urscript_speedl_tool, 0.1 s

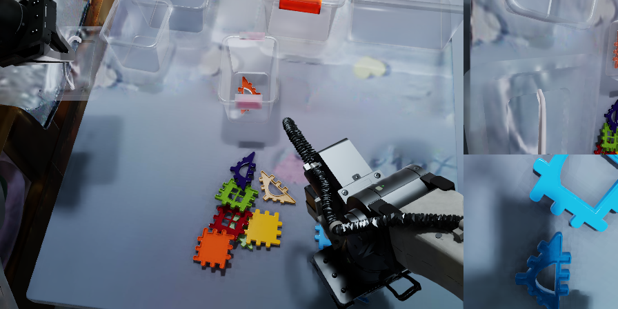R 129 685 174, 1 100 0, 89 0 45, 54. L -248 553 448, 41 89 21, 91 -41 -4, 5. Camera 726, -4 88 47, 100 4 0

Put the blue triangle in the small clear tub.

speedl(in_tool([0.002, 0.000, 0.042, 0.00, 0.00, 0.00]), a=5) # right
rq_move(108) # right
speedl(in_tool([0.000, 0.000, 0.000, 0.00, 0.00, 0.00]), a=5) # left
rq_move(255) # left
